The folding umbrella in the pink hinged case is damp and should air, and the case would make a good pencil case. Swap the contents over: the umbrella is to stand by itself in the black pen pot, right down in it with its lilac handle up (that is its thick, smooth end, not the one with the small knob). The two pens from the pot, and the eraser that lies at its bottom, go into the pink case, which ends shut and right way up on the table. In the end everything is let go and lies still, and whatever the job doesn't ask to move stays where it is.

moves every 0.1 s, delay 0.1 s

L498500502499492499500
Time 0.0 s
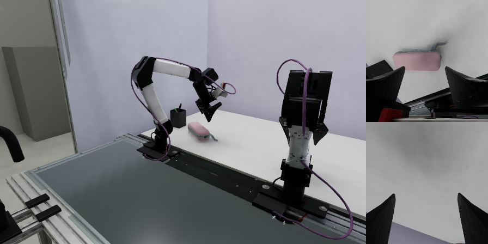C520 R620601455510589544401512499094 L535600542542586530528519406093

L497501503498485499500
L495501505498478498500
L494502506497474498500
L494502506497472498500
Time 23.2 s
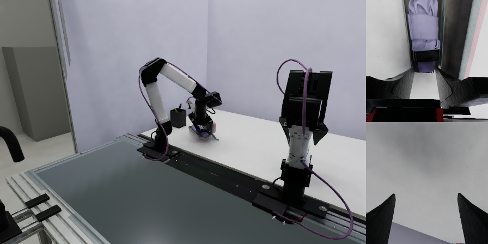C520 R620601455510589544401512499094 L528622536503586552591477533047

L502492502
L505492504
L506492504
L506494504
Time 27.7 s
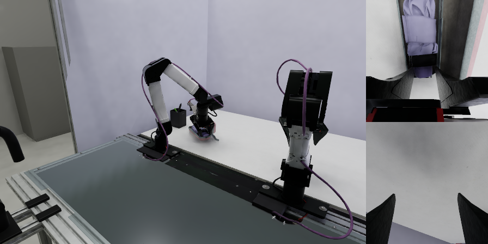C520 R620601455510589544401512499094 L530625537502584553591476534047

L500500500500500500460
L500500500500500500460
L500499500501500500462
L500499501501500500462
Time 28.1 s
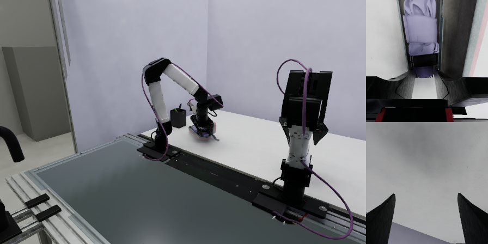C520 R620601455510589544401512499094 L530625537502585553591476534039

L500499501501500500462
L500494499496500499490
L499488496491501498490
L499480495489501497490
L499474495489500497490
L501465496493500498490
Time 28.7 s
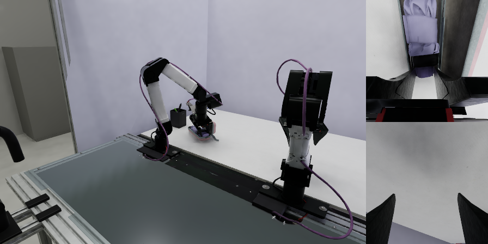C520 R620601455510589544401512499094 L529624535503589546590478536039

L503459498498500499490
L500451500504500499490
L496447501508499499490
L487451493509503499490
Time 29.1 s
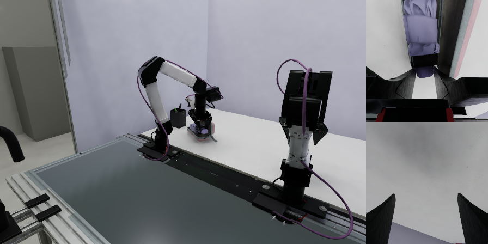C520 R620601455510589544401512499094 L527615532502592539591482537039

L480456486510506500490
L480465489510505500490
L494458485509509499490
L508449481509512498490
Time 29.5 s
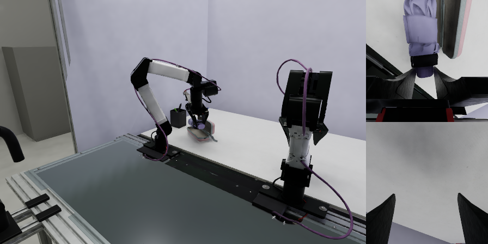C520 R620601455510589544401512499094 L522606524505592540594483529039

L535441479509516495490
L551442481508516493490
L555461492508512495490
L554477499508510495490
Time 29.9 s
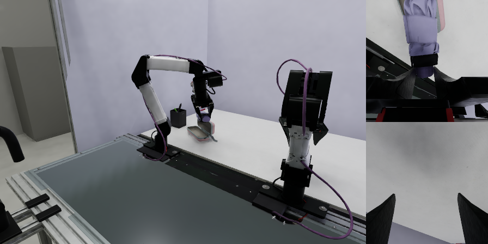C520 R620601455510589544401512499094 L531593515515591538597480511039

L552487502508510495490
L545487504507508493490
L550491505506508490490
L552497506506507489490
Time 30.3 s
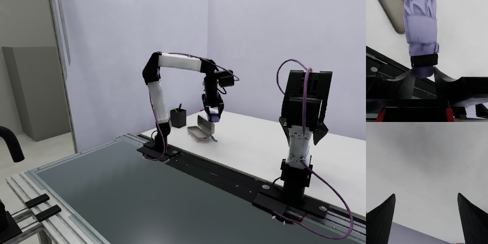C520 R620601455510589544401512499094 L540593513514591538599483503039

L557504506505508490490
L549500506505506490490
L548504507504505490490
L547506509504505489490
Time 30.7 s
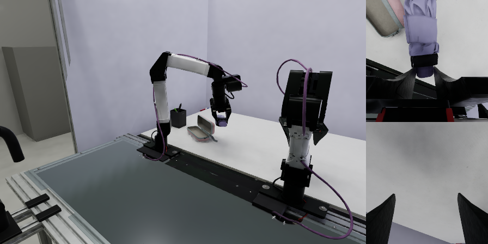C520 R620601455510589544401512499094 L549599513517591538599484495039

L548514510504505490490
L547524511504504491490
L543530511504504492490
L539527511504503492490
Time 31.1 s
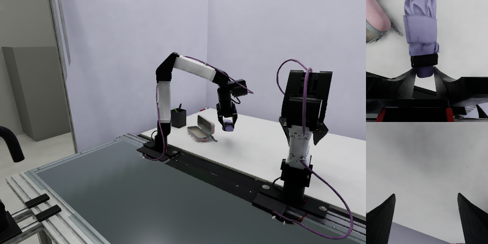C520 R620601455510589544401512499094 L558605513521591537598481490039

L533525511504502491490
L528520510504501491490
L523517509504500491490
L522508509504499491490
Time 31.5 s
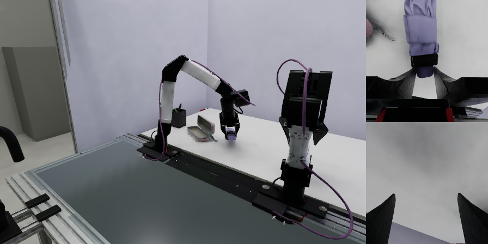C520 R620601455510589544401512499094 L562618514521591536598483487039

L521505509504499491490
L520503510504499492490
L518504510504499492490
L517505509504499493490
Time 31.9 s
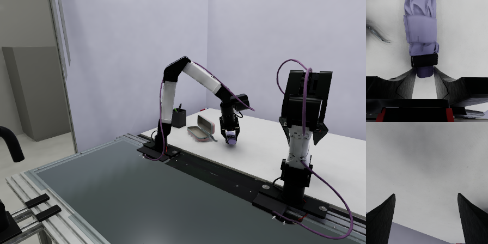C520 R620601455510589544401512499094 L563623514523591535597481487039

L515506509504499494490
L513507508504499496490
L512508508504499496490
L511509508504499497490
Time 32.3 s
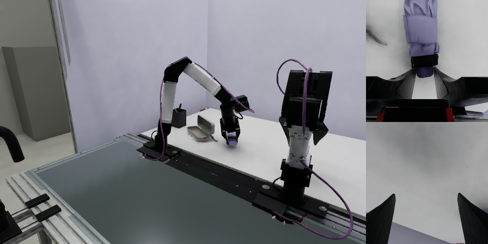C520 R620601455510589544401512499094 L564624514524590536597479487039

L510507508504499497490
L510504508504499497490
L509503508504499497490
L509503508504499497490
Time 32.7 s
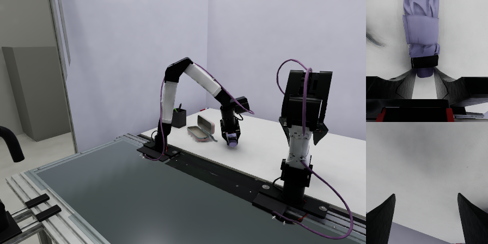C520 R620601455510589544401512499094 L564626514525590536597478487039

L509502508504499497490
L508502507504499498490
L507502507503499498490
L505502505
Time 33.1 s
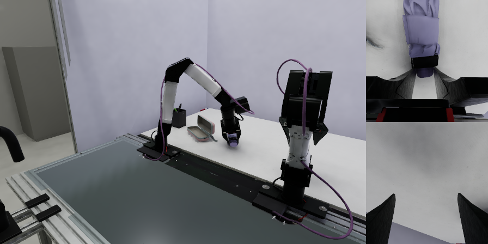C520 R620601455510589544401512499094 L565626515526589537596477487039

L503501504
L502501503
L501501502
hold
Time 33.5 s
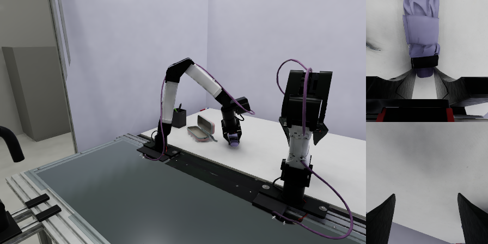C520 R620601455510589544401512499094 L566627516527588539596476487039

hold
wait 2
L499500501500500501517
L499500501500500501517
L499500501500500501516
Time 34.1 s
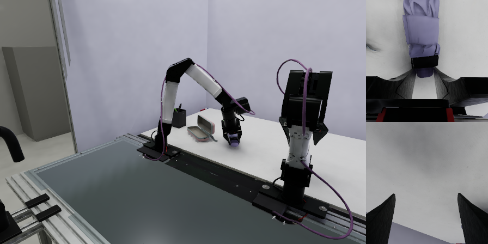C520 R620601455510589544401512499094 L566627516527588539596476487045

L500497499
L501493498
L501493498
L501493498
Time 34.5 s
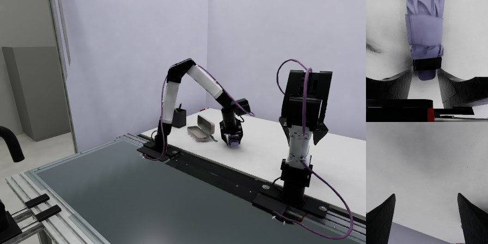C520 R620601455510589544401512499094 L566629517525589539597478487054

L495473501502502502500
L488452504503503505500
L489437521509506503500
L490434538514507501500
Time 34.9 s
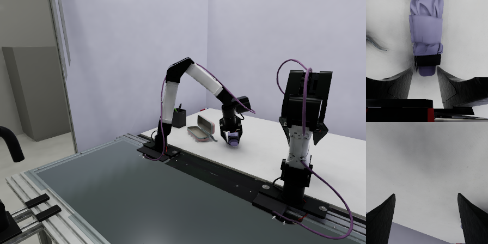C520 R620601455510589544401512499094 L565622517524589539597481485054

L482446554518507502500
L477457562520507504500
L476467556518507504500
L478471549517507503500
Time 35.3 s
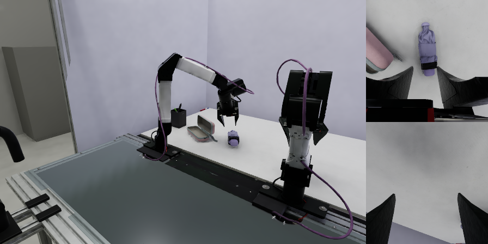C520 R620601455510589544401512499094 L561605531527583550596482478054

L480476543515507502500
L479482541514507502500
L479485542514507501500
L480485542514506500500
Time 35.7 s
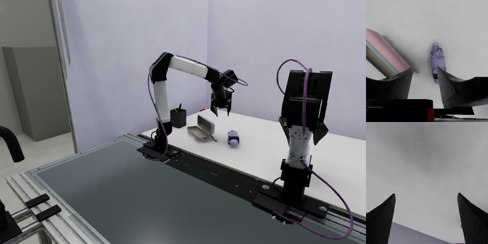C520 R620601455510589544401512499094 L554598545527576558595488471054

L481484541514506499500
L482484541514507498500
L482485540514507498500
L482487538513508498500
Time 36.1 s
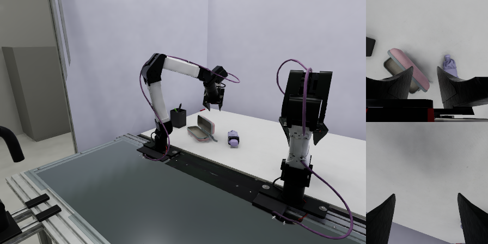C520 R620601455510589544401512499094 L546594556527570565594493468054

L484487537513509497500
L484487536513510497500
L483488536513509496500
L483488535514509496500
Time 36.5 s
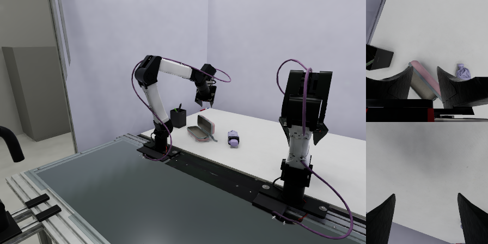C520 R620601455510589544401512499094 L535591569528563572594499465054

L483488534514509496500
L493490524511509496500
L492490524511509496500
L489491525512508496500
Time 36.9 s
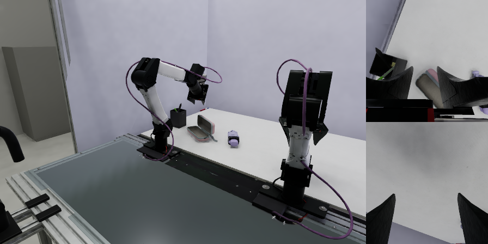C520 R620601455510589544401512499094 L526590578529557577593503463054

L481492529513507496500
L485491524511506496500
L487489523512507496500
L487490523513508496500
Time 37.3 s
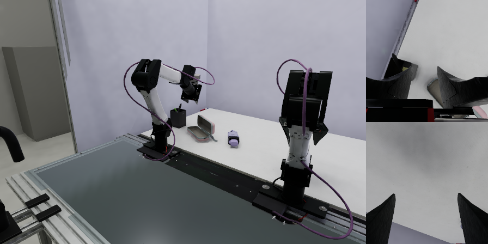C520 R620601455510589544401512499094 L516591586529552581593506463054

L481493525514507497500
L483492523513506497500
L489490519513507497500
L493489516512508496500
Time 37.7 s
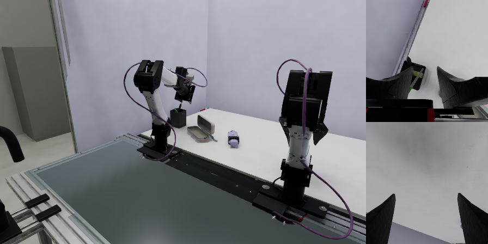C520 R620601455510589544401512499094 L507592592528547584593509464054

L492492515511507497500
L493493513510506497500
L498493511509507497500
L501494509508507497500
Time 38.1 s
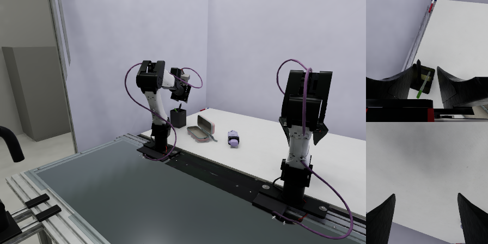C520 R620601455510589544401512499094 L501591595529542586592511463054

L501495509507506497500
L501497508506505498500
L501499508506505498500
L500500507505505498500
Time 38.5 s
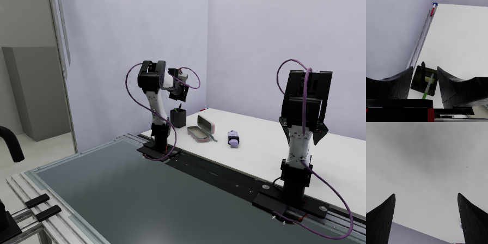C520 R620601455510589544401512499094 L499590597531539587592512462054

L501500506505505498500
L504498505505504497500
L507498504504505497500
L508498504504504497500
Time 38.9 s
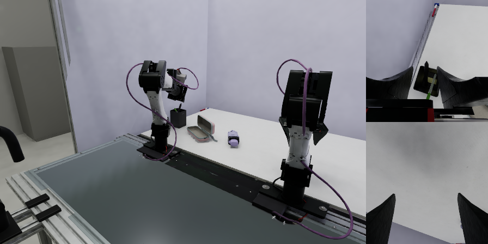C520 R620601455510589544401512499094 L497591598531538587592513462054

L507498503504504498500
L507498503504504498500
L506498503503503498500
L505497503503503498500
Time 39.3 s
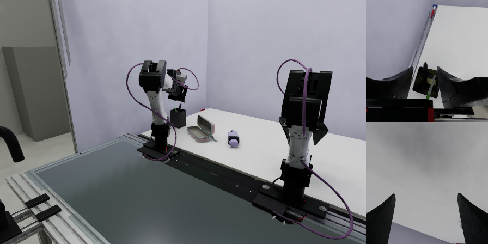C520 R620601455510589544401512499094 L498591598533536587591513461054

L503496502
L501497501
hold
hold
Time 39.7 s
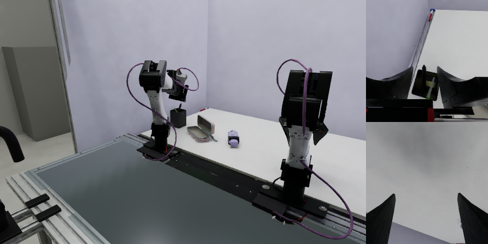C520 R620601455510589544401512499094 L499590599536533587590512459054

hold
hold
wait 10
L498510505501499500475
L498517510503498499475
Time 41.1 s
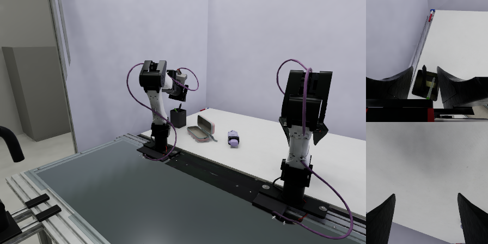C520 R620601455510589544401512499094 L499590599536533587590512459051

L498518512504498499482
L499516513504499499500
L500505512505499498500
L500500512506499498500
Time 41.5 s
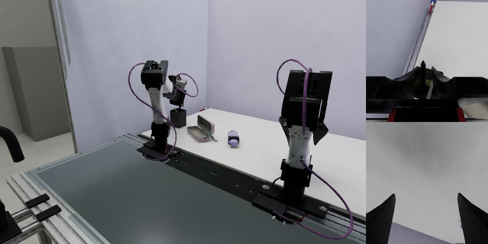C520 R620601455510589544401512499094 L498599600534536587591511459030

L501501509505500499500
L501503508504500499500
L501504507
L501503507502500499500
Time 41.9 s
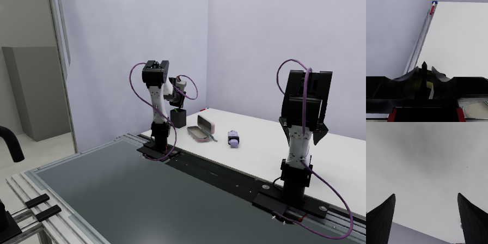C520 R620601455510589544401512499094 L498601601534534588591512460030

L501504506
L502501506
L502501505
L502501503
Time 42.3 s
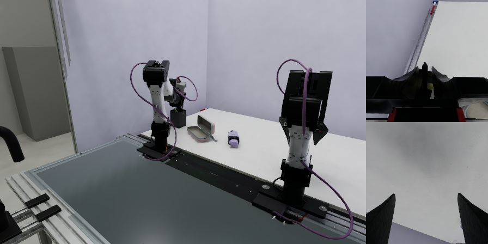C520 R620601455510589544401512499094 L498603602534534588591512460030

L501501502
L502501502
L501501502
L501501502
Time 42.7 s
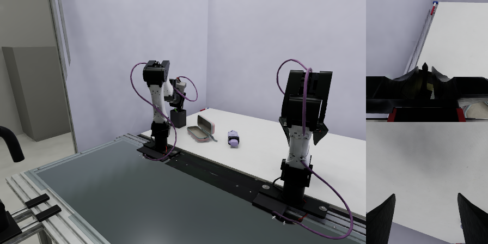C520 R620601455510589544401512499094 L498603602534533588591512460030

hold
hold
hold
hold
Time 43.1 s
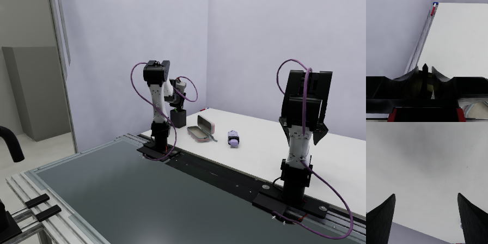C520 R620601455510589544401512499094 L498603603534533588591512461030

L501500500500500500471
L501500500500500500471
L501500500500500500482
L501500500500500500490
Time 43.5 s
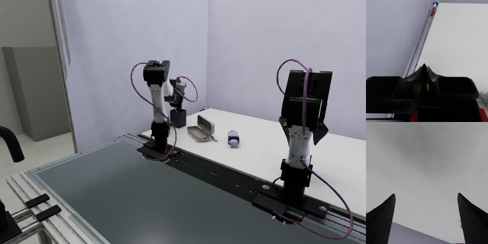C520 R620601455510589544401512499094 L498603603534533588591512460012

L501500500500500500490
L501500500500500500490
L501495497496500500490
L501490495491500501490
L502470497491499501490
L503450501492499502490
L505431505496499501490
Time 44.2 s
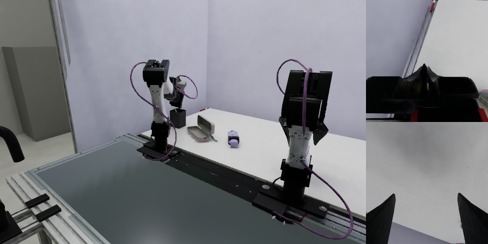C520 R620601455510589544401512499094 L498602602534537586591510460012

L506424505498498500490
L504437497493495498490
L503452488488491496490
L503472477483488493490
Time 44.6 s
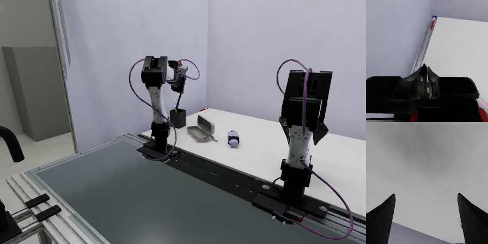C520 R620601455510589544401512499094 L501578607534537587592508461012

L504486470480486491490
L504500465479485490490
L505505463480485490490
L506511463481485489490
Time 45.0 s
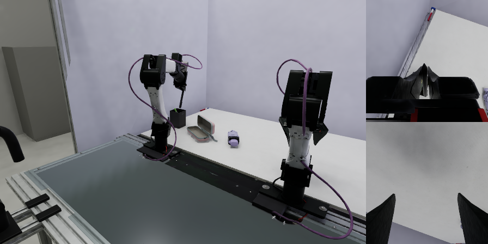C520 R620601455510589544401512499094 L504576600529550582595494470012

L506513463482485489490
L506518464483485489490
L506525463482485490490
L504525469485488492490
